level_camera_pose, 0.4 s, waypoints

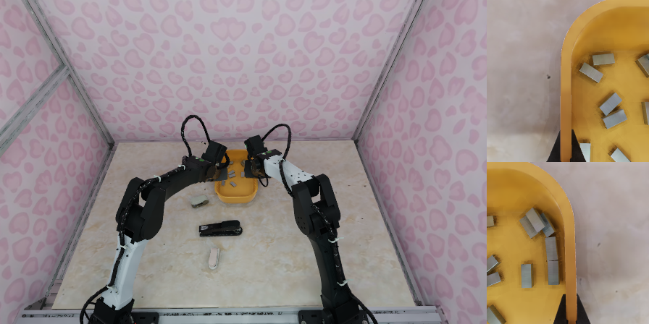R 42 837 656, -8 86 50, 100 10 0, 5. L -113 841 654, 7 82 56, 100 -9 1, 5. Camera 883, -1 76 65, 100 1 0
R511709414492586550600510500005 L472710413507582556600491501005

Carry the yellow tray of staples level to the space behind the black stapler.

R511707414492586551600509500058 L471709414506582557600492501057
